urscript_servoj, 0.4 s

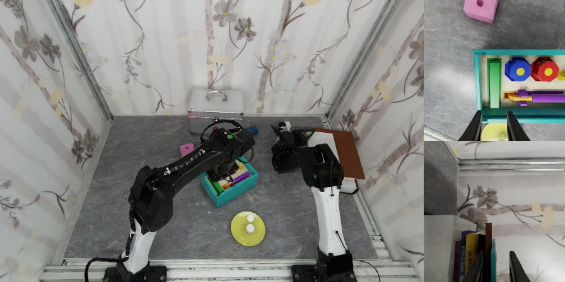R joints 9 141 77 70 70 -94, 533 -378 106, 49 -87 2, -2 1 100, 31. L joints -48 117 110 -79 -12 -78, 300 34 153, 20 12 -97, 50 -87 0, 29. Camera -127 59 881, 63 -1 -78, -1 -100 0
servoj([0.1609, 2.4577, 1.3465, 1.2229, 1.2133, -1.6408]) # right
rq_move(173) # right
servoj([-0.8380, 2.0430, 1.9137, -1.3836, -0.2041, -1.3662]) # left
rq_move(178) # left

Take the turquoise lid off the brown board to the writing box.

servoj([0.1874, 2.4387, 1.3112, 1.2134, 1.2400, -1.6332]) # right
rq_move(170) # right
rq_move(179) # left
